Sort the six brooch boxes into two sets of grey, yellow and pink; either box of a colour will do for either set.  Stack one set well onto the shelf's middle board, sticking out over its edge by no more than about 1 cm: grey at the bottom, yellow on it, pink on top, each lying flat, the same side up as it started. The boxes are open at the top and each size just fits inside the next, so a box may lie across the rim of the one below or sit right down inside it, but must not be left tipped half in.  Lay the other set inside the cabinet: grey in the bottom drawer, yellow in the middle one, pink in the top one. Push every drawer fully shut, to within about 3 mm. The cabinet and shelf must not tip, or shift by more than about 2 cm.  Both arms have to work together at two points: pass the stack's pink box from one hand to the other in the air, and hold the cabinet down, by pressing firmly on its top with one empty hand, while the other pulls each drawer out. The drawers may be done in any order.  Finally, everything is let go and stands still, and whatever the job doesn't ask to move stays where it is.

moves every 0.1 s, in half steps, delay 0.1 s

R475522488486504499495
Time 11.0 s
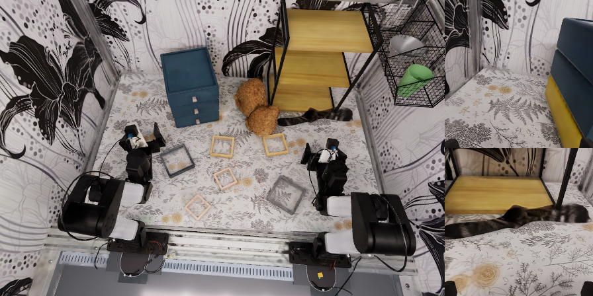C563 R591709358515526595599495486092 L428696371484506599598488516092

R452544473470508498495
R401542469466500497489
R375528469466496497491
R360516476470490496487
R354508481472490496491
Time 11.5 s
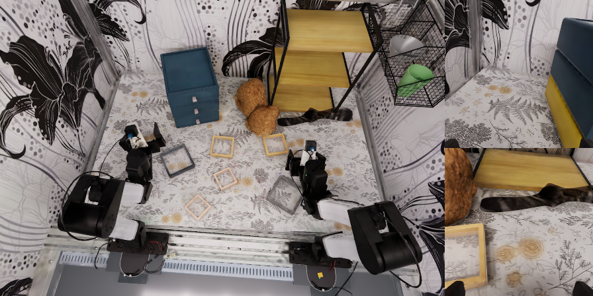C563 R570714355507539592600492496077 L428696371484506599598488516092

R354512479472488496488
R352516477471488494492
R352524475469486494487
R350524475467484492491
R348522473467482494487
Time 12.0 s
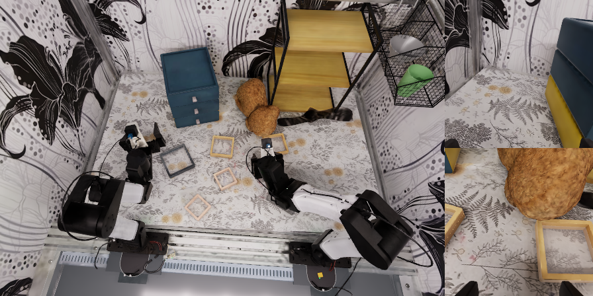C563 R530714351488554583598492519055 L428696371484506599598488516092

R344520473467480494492
R343524469467480492488
R343526467465478491491
R343524467465478493487
R345522467467476492492
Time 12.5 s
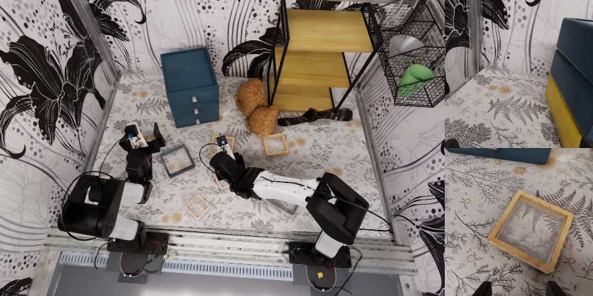C563 R493714349476567570593495536035 L428696371484506599598488516092

R366510480478480496492
R385502488488484499495
R437504491492492499500
R473510492494498496500
R497514490494500494500
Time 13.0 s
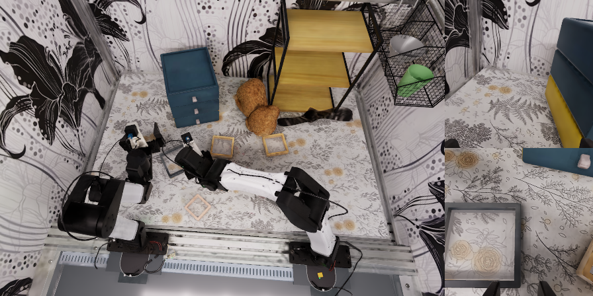C563 R472713348468571563589499546027 L428696371484506599598488516092

R500514494496500496500
R496510494
R494510496
R494508496
R496504496
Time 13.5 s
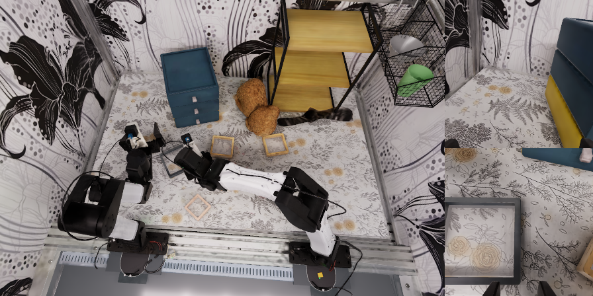C563 R472714348470572562589498546027 L428696371484506599598488516092

R498500496
hold
hold
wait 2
R480514530500498502505
R458528559502496504505
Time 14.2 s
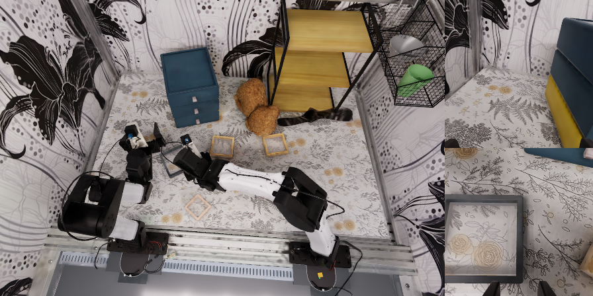C563 R471715347469572562589499546029 L428696371484506599598488516092

R459552567502498504505
R477570562504500502500
R503570536502502498500
R507560518500500496500
R505532512
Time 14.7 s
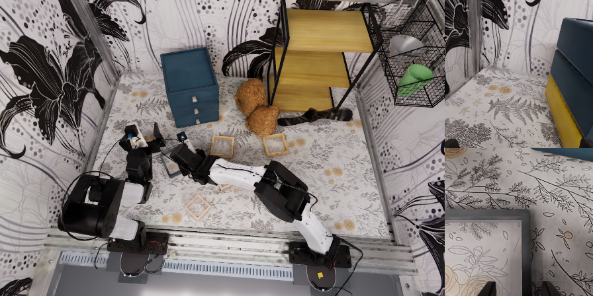C563 R466726356470573561589499545033 L428696371484506599598488516092

R505518508
R507512508
R506512506
R508512505
R508512505
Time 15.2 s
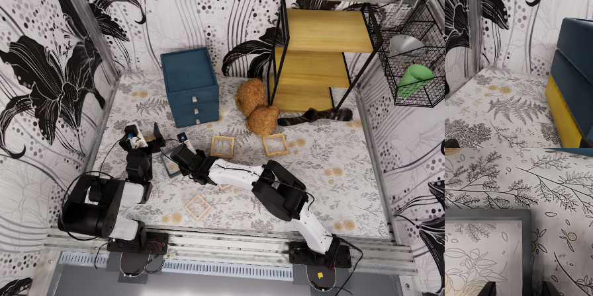C563 R466728356469573561589500545033 L428696371484506599598488516092

R508514503
R508514501
R508512501
R506506502
hold
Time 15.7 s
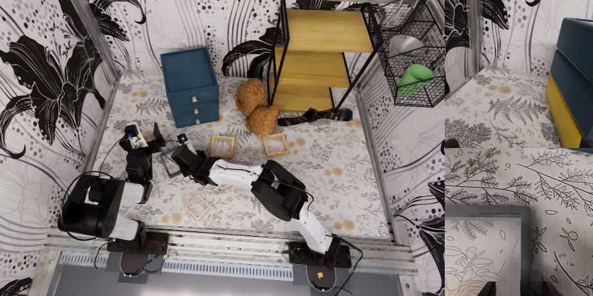C563 R467730356470573561589499546033 L428696371484506599598488516092

hold
hold
hold
R500498500500502500466
R500498500500502500466
R500498500500500500487
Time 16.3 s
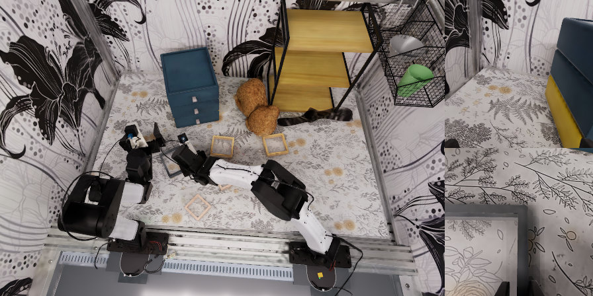C563 R467730356469573561589499546007 L428696371484506599598488516092

R500500500500500500493
R500500498500500500493
R500500500500500500493
R512470495498502494493
R523442490495504488493
R548398498499512492493
R573354509506520498493
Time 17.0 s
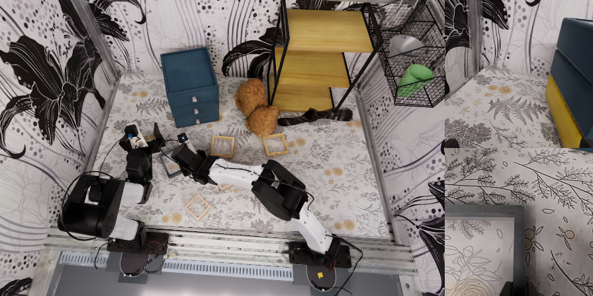C563 R468729356472575560589497546007 L428696371484506599598488516092

R612340522512530505493
R643346536519540511493
R671378533519544507493
R678406527514544501493
R676418521512542499493
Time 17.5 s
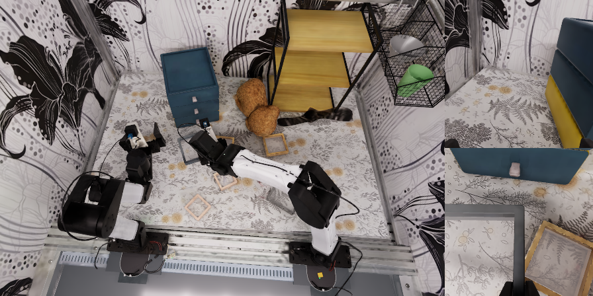C563 R495707360485572567596495527008 L428696371484506599598488516092

R670414518514538499493
R670408518514538501493
R670406516516536501493
R666408518516536501493
R662414516514534501493
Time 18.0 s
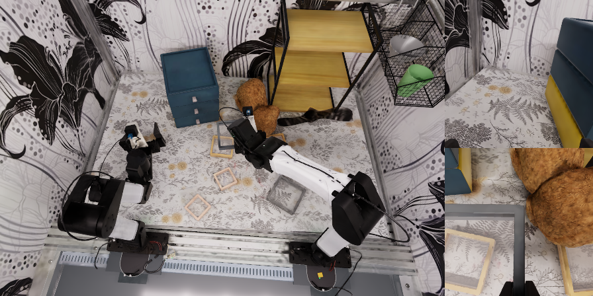C563 R528695364503569572600494502008 L428696371484506599598488516092

R654410527520530503493
R649406533526526504493
R648410543534518503493
R640412554542512503493
R623444541536510501493
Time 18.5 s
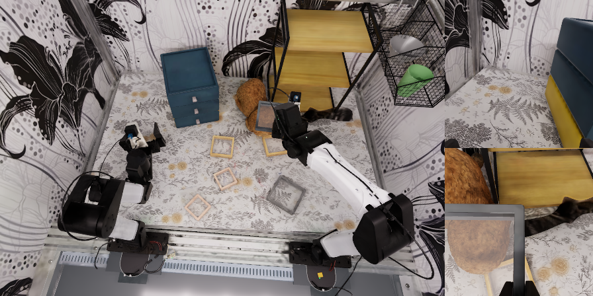C563 R559684370518562576598495481008 L428696371484506599598488516092

R604470528528510500493
R555474516522504500493
R515464511518498503493
R491450511520494505493
R489450509518494505493
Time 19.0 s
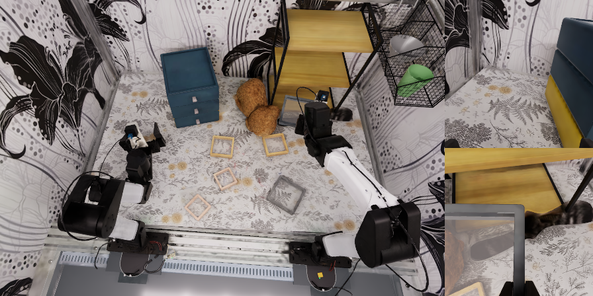C563 R577686374526557578596495472008 L428696371484506599598488516092

R492454507516496503493
R494456504516496503493
R494460504514498503493
R496470502510498503493
R496488502
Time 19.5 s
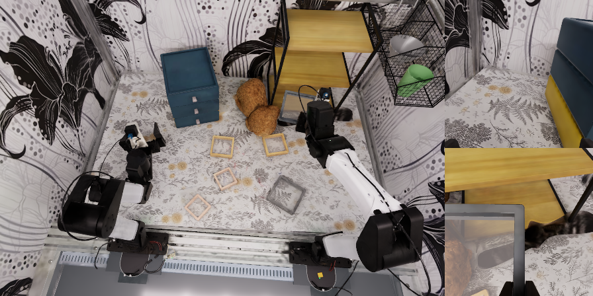C563 R576680375523552582596498474008 L428696371484506599598488516092

hold
hold
hold
R514510505497526516493
R531518512494554533493
R538518527493576545493
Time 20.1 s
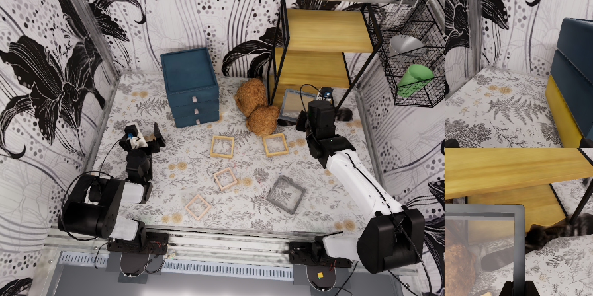C563 R577679376525552582595505468008 L428696371484506599598488516092

R543524537490590551493
R541524539488592551493
R541522539488590549493
R540524553489578541493
R537528565489566535493
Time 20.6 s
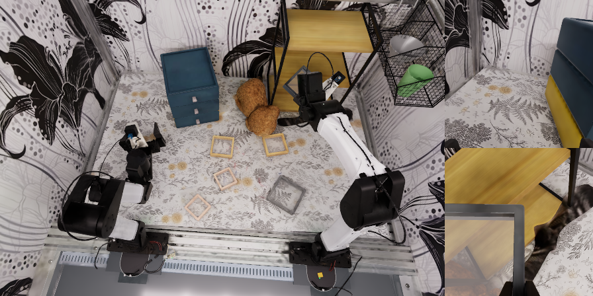C563 R578676390539562568568531434008 L428696371484506599598488516092

R537536571489542519493
R535544572488522505493
R528550552490512497493
R519548547494508496493
R514550527492508497493
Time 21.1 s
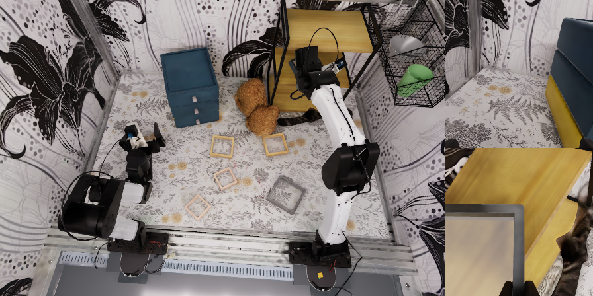C563 R582678409543566562550540423008 L428696371484506599598488516092

R513550519490508497493
R515542509492506497493
R514534501492506497493
R516530497492506497493
R516530497492506497493
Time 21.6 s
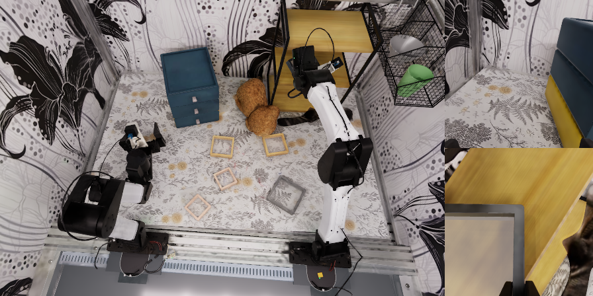C563 R581681411543566562550539423008 L428696371484506599598488516092

R516530497492506497493
R516530497492506497493
R516528497492506497493
R514524495492506497493
R510514493494506496493
R506500494
R504498496
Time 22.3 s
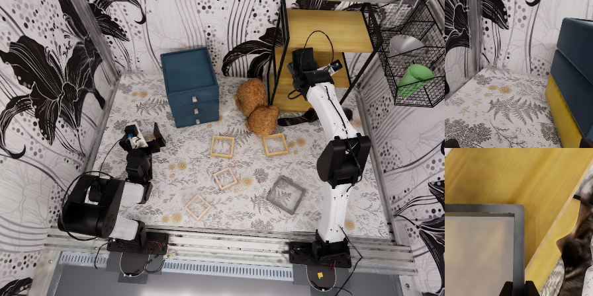C563 R583685411545568558549536420008 L428696371484506599598488516092

hold
hold
hold
R498496502
hold
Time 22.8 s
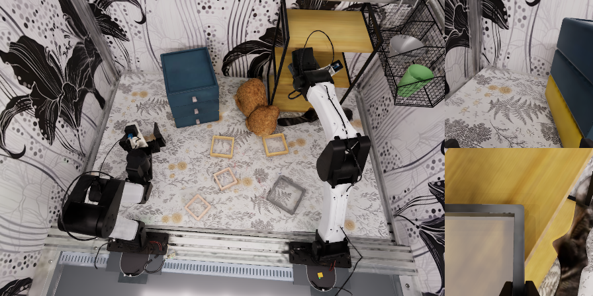C563 R583685411546568557548535420008 L428696371484506599598488516092

hold
hold
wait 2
R498500500502498500514
hold
hold
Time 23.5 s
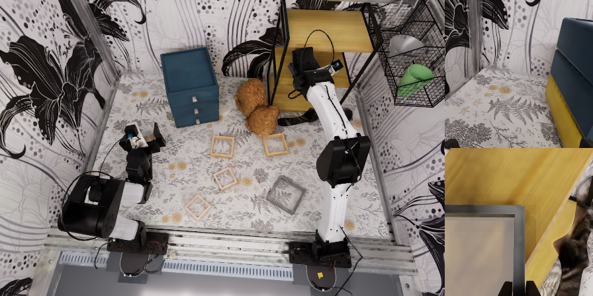C563 R583685411546567558548536420020 L428696371484506599598488516092

R500502496500500500490
R500500496498500500490
R500498496500500500494
R500496496
R502496496
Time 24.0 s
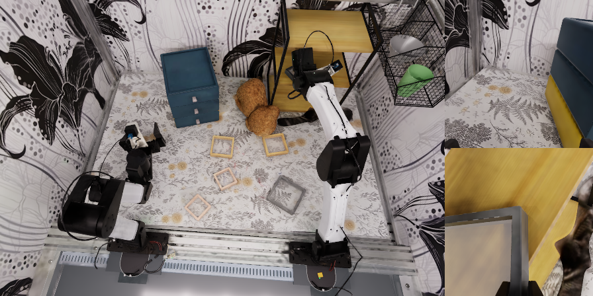C563 R583685412546567558548536420012 L428696371484506599598488516092

R500498496
R500496496498498500509
R500496496498498500509
R500496496498498500506
R498496496
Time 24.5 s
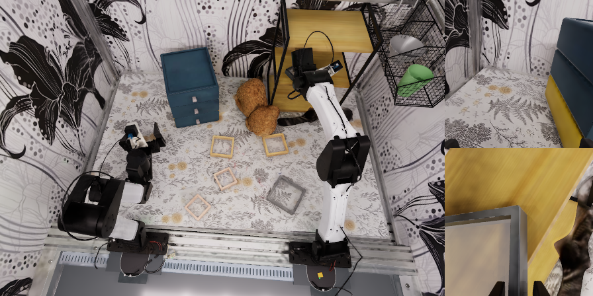C563 R584686411546567557548535420020 L428696371484506599598488516092

R498494498
R498494498
R501482488496498500500
R504470478494498500500
R508438473502500502521
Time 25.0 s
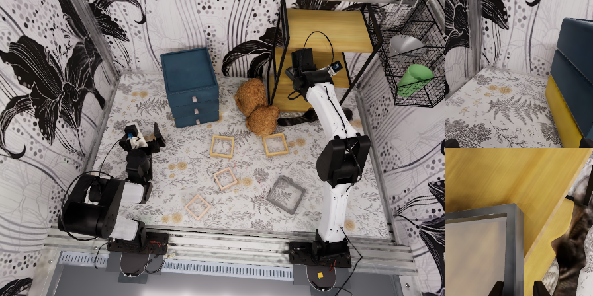C563 R584686410546569556548533419020 L428696371484506599598488516092

R512410475512502503521
R507408437518502501511
R498422398520500501500
R451472383510488493500
R405502405505476488500
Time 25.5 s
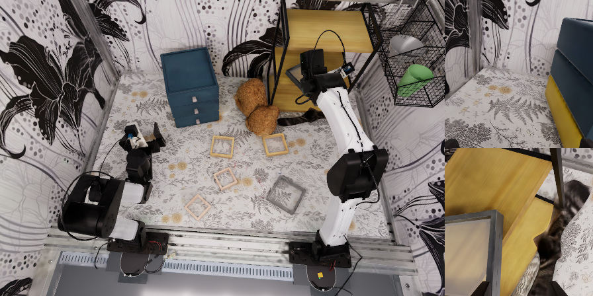C563 R585674391546568557549534420041 L428696371484506599598488516092

R358536444501466484500
R341566460493462482500
R345574465491462481495
R351566465493462480495
R353564465495462480494
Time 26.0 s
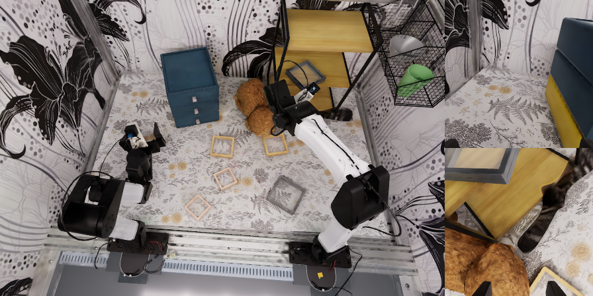C563 R556682379535568565571526435038 L428696371484506599598488516092

R351568465492462479500
R349582463490462477500
R349594461486460473500
R348594457484460473500
R347586459486458475500
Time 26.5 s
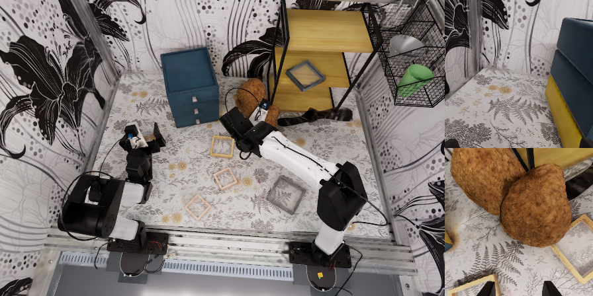C563 R524695368522569569590513459034 L428696371484506599598488516092

R347574461488460479494
R349574459490460479494
R371566467493468482500
R392560476495476486500
R439544490497488490500
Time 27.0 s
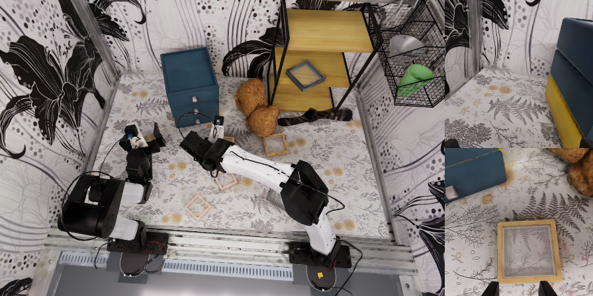C563 R491707358509572569599501486029 L428696371484506599598488516092

R472532500498496494500
R494526502498500494500
R496524504498500494500
R496524504498500494500
R494524504
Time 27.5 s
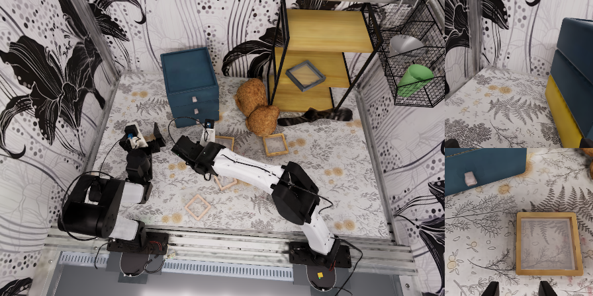C563 R488708358508572569599501488029 L428696371484506599598488516092

R496524504
R500520502
R502510500
hold
hold
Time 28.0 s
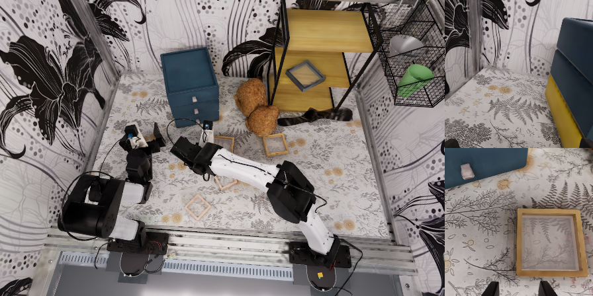C563 R488711358509573568599498488029 L428696371484506599598488516092

hold
R492514527502496504500
R484528553504494506500
R487552573504494506505
R496570583502498506505
R498568558502500506500
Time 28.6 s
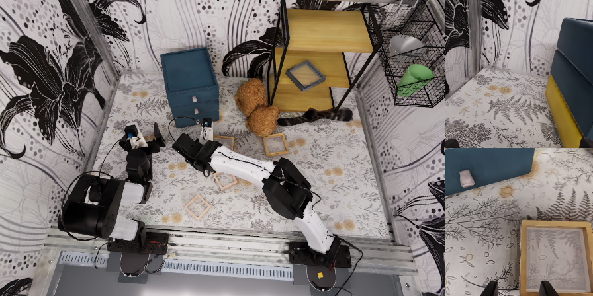C563 R489718366510572569599497489033 L428696371484506599598488516092

R492556533503500508500
R491544511500498506500
R493546492498498504500
R497542488
R497536488
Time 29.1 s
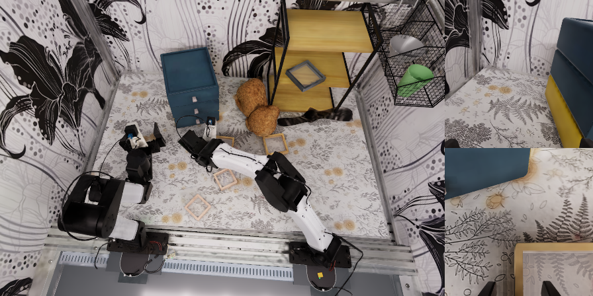C563 R490727371511571569599498487033 L428696371484506599598488516092

R495524490
R493516492
R495516492
R495516490
R495514490
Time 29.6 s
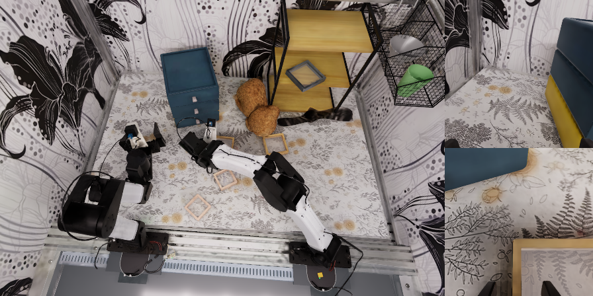C563 R490728371511571569599498487033 L428696371484506599598488516092

R495508492
R494504494
R498504498
R500502500
hold
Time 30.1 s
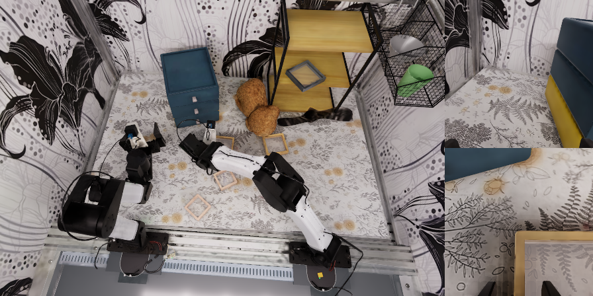C563 R489729370509572569599499488033 L428696371484506599598488516092

hold
hold
R502500500500500498467
R502500500500500498467
R502500500500500498488
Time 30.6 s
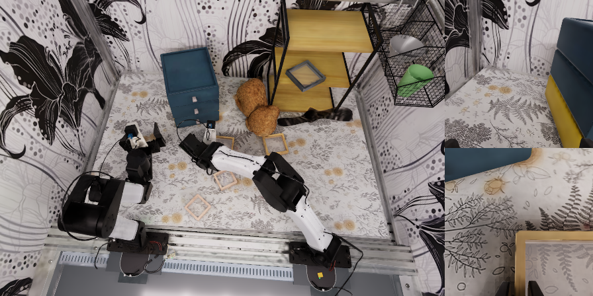C563 R489729370509572568599499488007 L428696371484506599598488516092

R502500500500500498494
R502500500500500498494
R502500500500500498494
R510468493496498494494
R517438487491498489494
R529388484497496492494 L537544479473522512493
R533342484504492502494 L571588459448546524493
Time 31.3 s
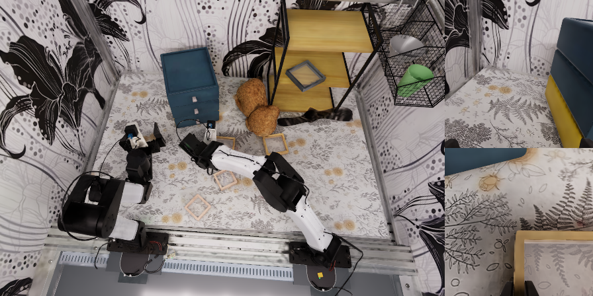C563 R492728368513574565599493488007 L428696370485508599598489516089

R562320471513490511494 L605592432436568533485
R587318461517488515494 L622588415434578535488
R613342450517484511494 L625582402434582535483
R619364455515482509494 L623586395433582537489
R622382469517478507494 L617576399435580537483
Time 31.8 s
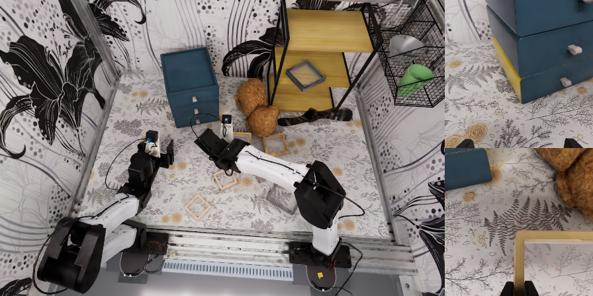C563 R510702358507572569600495494007 L450704357524536590596506472065

R621386483519474507494 L617560401439580537488
R621392505523468508494 L613550403442580534483
R620396523527464508494 L611542404446580534489
R620408543531460508494 L607540408448576532484
R614416556533458508494 L604534412450574530489
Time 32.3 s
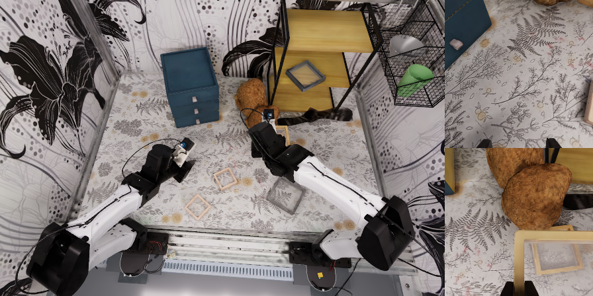C563 R541688357499567574600498504007 L475709342551568553568507427038

R613424564535458507494 L590518439464556523488
R611424566536456505494 L576504464475542514494
R613424564536460503494 L543502479486524507500
R613420564538464503494 L519500487492512505500
R600430555532476502494 L503502488494506502500
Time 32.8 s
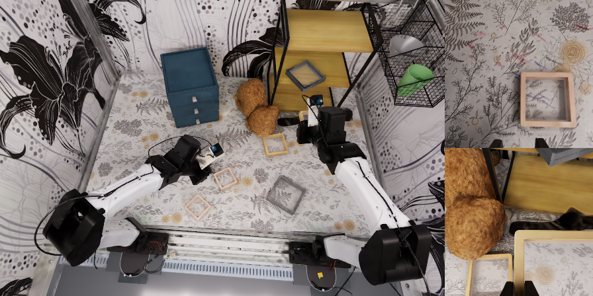C563 R575684369491560579599501511007 L489711336555579529546501411027

R590440551526488500494 L501500492494504502500
R545438537524490498494 L502498494
R510436525524488498494 L504496496
R489434519524486498494 L504496496
R489436517522488498494
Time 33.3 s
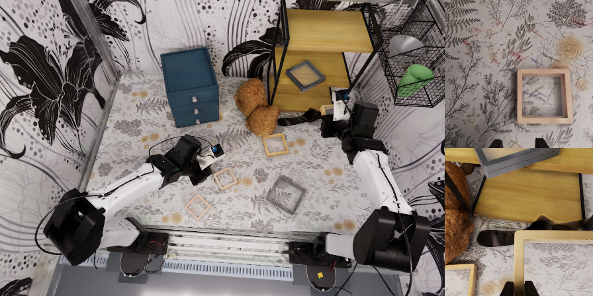C563 R588684373490559580599502511007 L489711336554580527545500411027

R491436517522490496494
R493440517522492496494
R495448512520494497494
R498462506514496497494
R498472502510498499494
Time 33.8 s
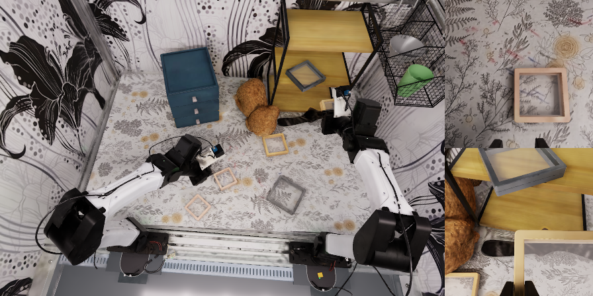C563 R587679375487554583599501515007 L489711335554580526545499410027

R500478500506500500494
R500488498
R500496498
hold
R502506498
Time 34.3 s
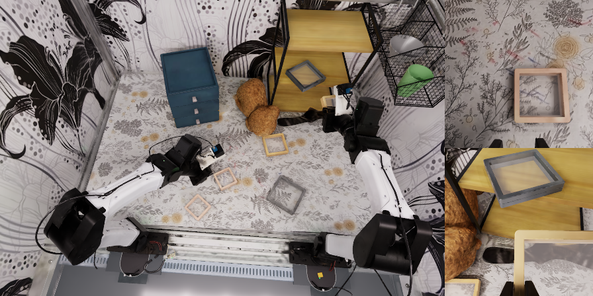C563 R586676376486551585599499516007 L489711335554580526545499410027

R504506498
R502506498
R502506498
R502506498
R502506498
R500506498
R502506498
R502506498
R502504498
R500504498
R502504498
R500502500
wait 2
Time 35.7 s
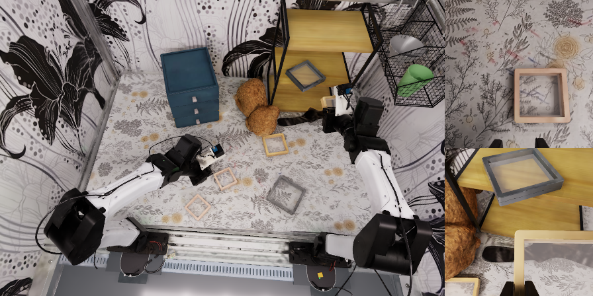C563 R587676375487551585599500515007 L489711335554580526545499410027

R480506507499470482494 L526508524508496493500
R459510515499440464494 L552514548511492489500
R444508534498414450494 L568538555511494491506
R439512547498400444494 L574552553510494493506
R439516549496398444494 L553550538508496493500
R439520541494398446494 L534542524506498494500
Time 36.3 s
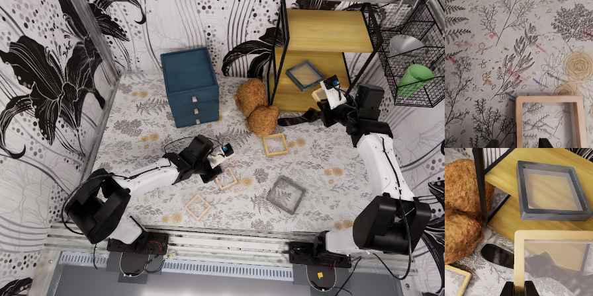C563 R581674384469557576581475552007 L499722341555580526544499410032

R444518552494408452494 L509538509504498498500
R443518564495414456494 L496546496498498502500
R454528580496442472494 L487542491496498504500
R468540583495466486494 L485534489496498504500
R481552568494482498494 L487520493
